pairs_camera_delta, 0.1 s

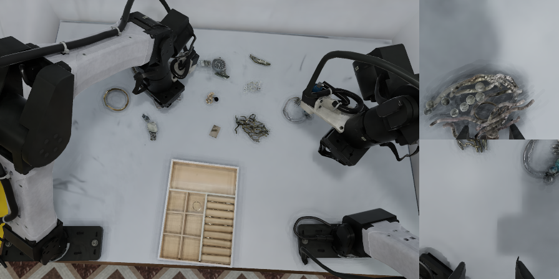R 238 8 604, -15 21 97, 70 -67 26, 40. L -116 -99 754, -4 32 95, 73 65 -19, 31. Camera 702, 3 -32 -95

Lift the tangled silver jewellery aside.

R: position x=+0 y=+0 z=+0 rotation rx=+0.0 ry=+0.1 rz=+0.0 grip=+1 | L: position x=-2 y=+5 z=+1 rotation rx=-0.6 ry=-0.8 rz=-0.2 grip=-31
